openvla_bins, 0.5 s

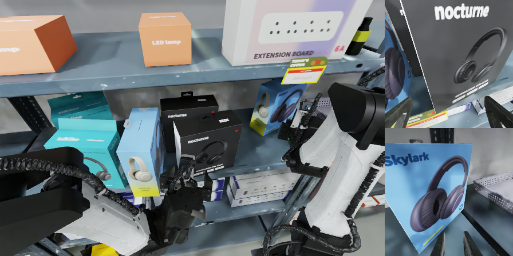R 374 -24 685, 29 -50 82, 96 18 -22, 24. L -9 133 546, 15 -50 86, 99 11 -11, 94. Camera 547, 0 -76 -65

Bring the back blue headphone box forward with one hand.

172 110 190 131 119 121 0 128 128 128 128 128 128 254
